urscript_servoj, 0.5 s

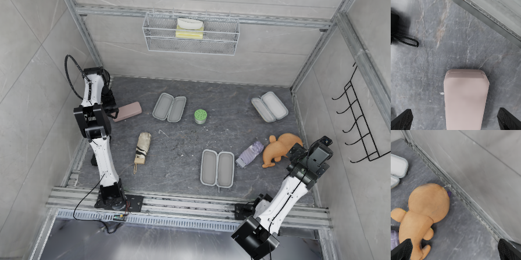R joints -40 43 44 -39 0 0, 197 -469 201, 58 -49 -65, -64 -77 1, 93. L joints 15 137 132 -88 0 -104, 437 433 82, -5 0 -100, 86 50 -4, 93. Camera -180 -24 985, 51 2 -86, 7 -100 2
servoj([-0.6985, 0.7582, 0.7630, -0.6873, -0.0018, -0.0079]) # right
rq_move(1) # right
servoj([0.2670, 2.3954, 2.3073, -1.5353, -0.0062, -1.8105]) # left
rq_move(1) # left

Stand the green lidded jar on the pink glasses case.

rq_move(0) # right
servoj([0.2671, 2.3493, 2.3363, -1.5797, 0.0083, -1.8107]) # left
rq_move(0) # left
